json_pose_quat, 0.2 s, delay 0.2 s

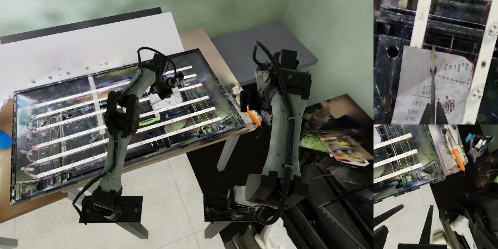R 273 -275 296, 43 0 -90, 2 -100 1, 92. L 530 38 38, 24 -31 -92, -86 -50 -6, 5. Camera -171 -22 881, 53 -3 -85, -1 -100 2
{"right": {"position": [0.273, -0.275, 0.296], "rotation": [0.004, 0.975, 0.009, 0.221], "gripper": 0.092}, "left": {"position": [0.530, 0.038, 0.038], "rotation": [0.073, 0.847, -0.493, 0.184], "gripper": 0.005}}

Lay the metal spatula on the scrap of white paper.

{"right": {"position": [0.273, -0.275, 0.297]}, "left": {"position": [0.530, 0.041, 0.031], "rotation": [0.083, 0.848, -0.491, 0.182], "gripper": 0.000}}
